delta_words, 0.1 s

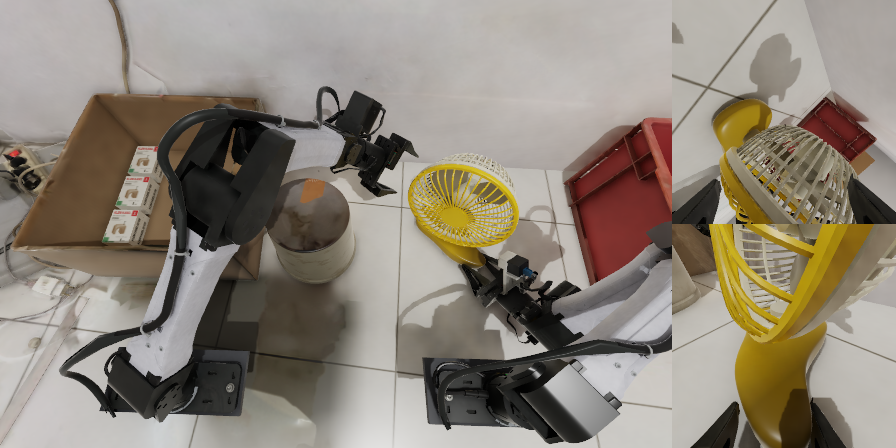R 325 695 208, -52 22 83, 85 5 52, 48. L 147 582 389, 78 62 7, 45 -64 62, 88. Camera 724, -1 91 41, 100 1 0

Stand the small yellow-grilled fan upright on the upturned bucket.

R right 11 down 6 away 4 tipnear 1 cw 2 tipright 2 close 40 L right 11 down 14 near 7 tipnear 3 ccw 1 tipright 2 open 1
